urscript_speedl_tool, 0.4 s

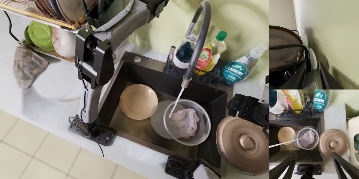R 362 454 147, 17 89 43, 93 1 -38, 91. L -33 300 610, -70 0 71, 71 -4 70, 36. Camera 907, 1 90 43, 100 -1 0

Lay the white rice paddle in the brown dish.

speedl(in_tool([0.000, 0.000, 0.000, 0.00, 0.00, 0.00]), a=5) # right
rq_move(1) # right
speedl(in_tool([-0.004, 0.001, 0.014, 0.08, 0.01, 0.02]), a=5) # left
rq_move(154) # left
